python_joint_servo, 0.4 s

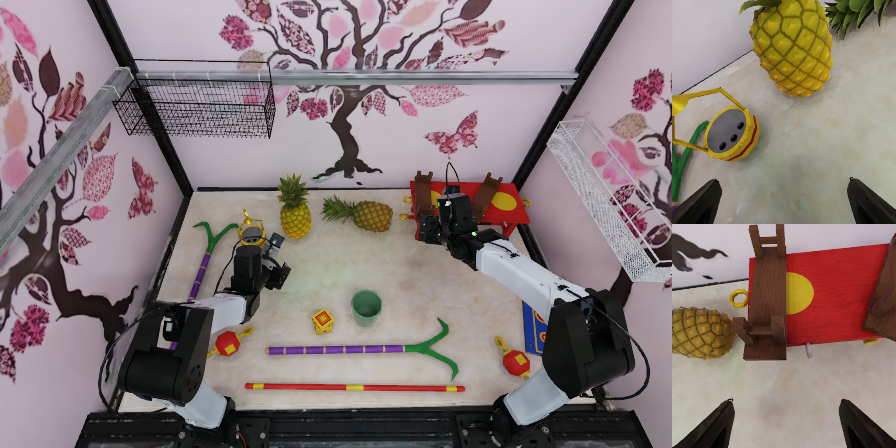R joints 17 94 69 -18 17 18, 450 -217 175, 76 -7 -65, -12 -99 -3, 76. L joints -9 92 35 25 -3 23, 416 245 80, 85 -9 -52, -32 -88 -36, 92. Camera -118 65 880, 63 -1 -77, -1 -100 0
right.servo_j([0.288, 1.635, 1.196, -0.309, 0.289, 0.311])
right.gripper.move(0.076)
left.servo_j([-0.155, 1.597, 0.619, 0.436, -0.051, 0.406])
left.gripper.move(0.092)

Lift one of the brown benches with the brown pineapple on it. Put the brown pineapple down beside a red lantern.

right.servo_j([0.338, 1.780, 1.469, -0.535, 0.342, 0.365])
right.gripper.move(0.075)
left.servo_j([-0.244, 1.635, 0.769, 0.271, -0.045, 0.653])
